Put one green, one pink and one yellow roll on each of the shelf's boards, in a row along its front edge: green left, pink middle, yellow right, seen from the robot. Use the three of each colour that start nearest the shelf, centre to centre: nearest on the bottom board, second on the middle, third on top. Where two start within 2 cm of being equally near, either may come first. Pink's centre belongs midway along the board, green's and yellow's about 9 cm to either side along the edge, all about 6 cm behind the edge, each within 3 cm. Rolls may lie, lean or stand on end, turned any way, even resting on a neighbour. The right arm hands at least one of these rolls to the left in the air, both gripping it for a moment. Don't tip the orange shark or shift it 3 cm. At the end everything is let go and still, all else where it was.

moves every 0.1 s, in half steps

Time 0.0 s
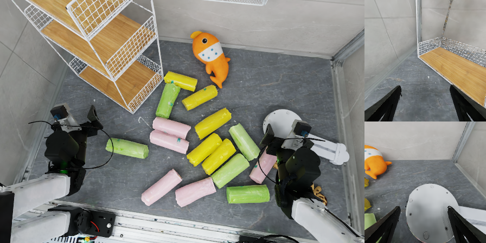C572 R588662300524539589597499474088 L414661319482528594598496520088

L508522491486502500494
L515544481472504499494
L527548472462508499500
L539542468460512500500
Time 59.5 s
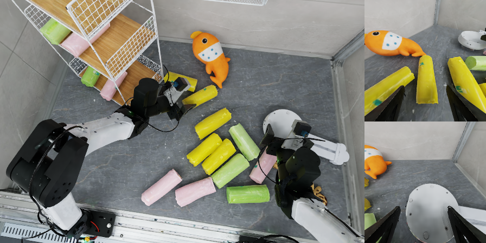C572 R588663300524539589597499474088 L510665331580543542547500412075

L510536499500496500500
L513554501
L514566504
L509560508
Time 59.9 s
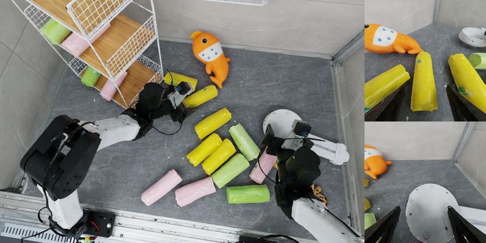C572 R588663300524539589597499474088 L512672331580543541546499411075

L506548513
L507532514504496500500
L509524513504496500500
L503520509503496502495
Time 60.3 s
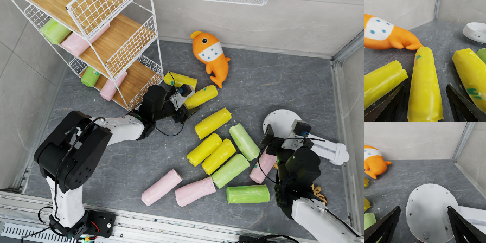C572 R588663300524539589597499474088 L514677332580542542547499412074

L500516504502496501495
L497514505501496503490
L495514504501496503490
L495516504500496504490
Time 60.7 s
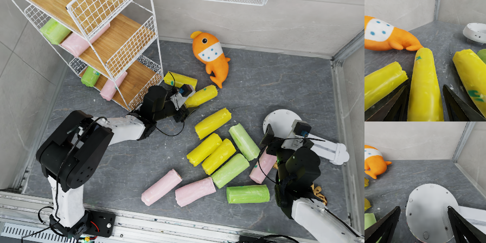C572 R588663300524539589597499474088 L514676332581541542547500412061

L493516503500496504490
L494518501498496503490
L494516501498496503490
L495490497499498502490
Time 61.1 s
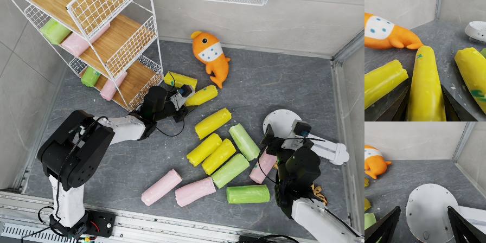C572 R588663300524539589597499474088 L514678332580542543548500412048

L495464492499498502490
L492432478499498502490
L487398465499498502490
L487386458501500498495
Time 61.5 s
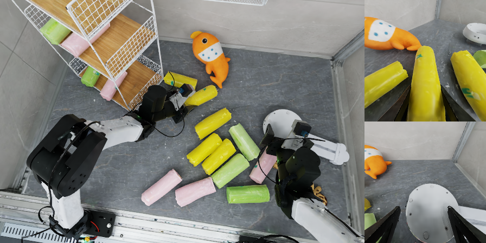C572 R588663300524539589597499474088 L513671330579544544549500413045

L487390458502500497495
L487434468500500500495
L486476477496500502505
L489496484493500503500
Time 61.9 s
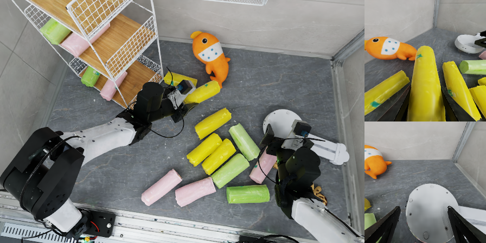C572 R588663300524539589597499474088 L513661327579542544548501412045

L490498486
L492490490
L494486491
L494484494
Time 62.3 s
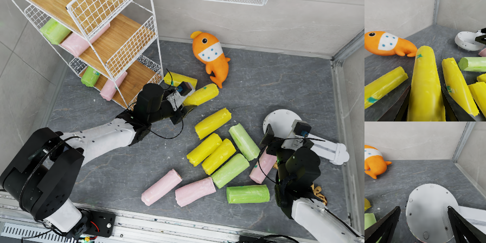C572 R588663300524539589597499474088 L512662326578544543548499413045

L498480496
L500482500
L500490500
hold
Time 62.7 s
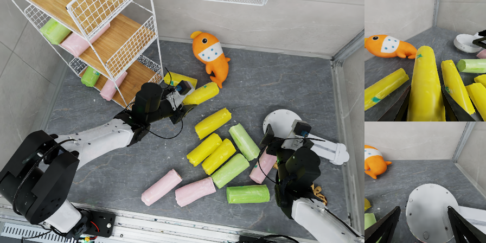C572 R588663300524539589597499474088 L512660325579543544549500413045

hold
hold
R500500500500500500495 L488488490502502497507
R500500500500500500495 L474476481505502492500
R500500500500500500494 L452460464507502490500
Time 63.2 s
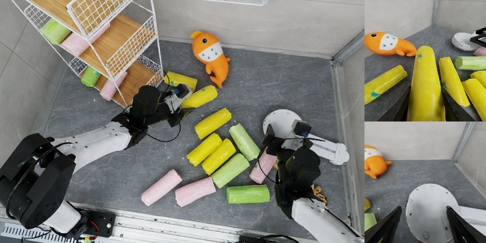C572 R588663300524539589597499474083 L509660322579544543548499412046

R500500500500500500494 L433442459510502485500
R500500500500500500494 L410432451511500483500
R500500500500500500495 L396428440509500482500
L389434433505500484500
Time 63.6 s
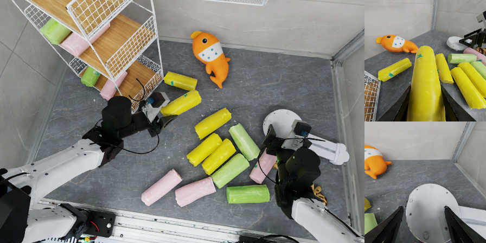C572 R588663300524539589597499474076 L493651312581537546550498413046

L389442428503502485500
R478508505493488500500 L393452426499504487500
R456514510487476499500 L396466421493506488500
R428510520483462496500 L400466423492506490500
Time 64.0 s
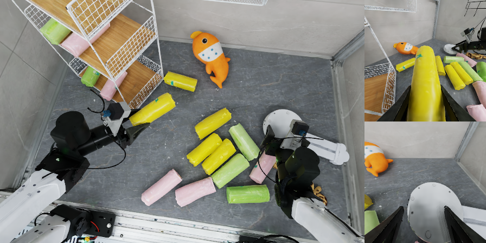C572 R586664300520542588598499478075 L473639302582527551553497415046

R405502534483450494500 L400464423493506488500
R381492544484438492500 L405460434496504488500
R366488549482432491500 L409462441496502488500
R355492551482426488500 L416466457498498489500
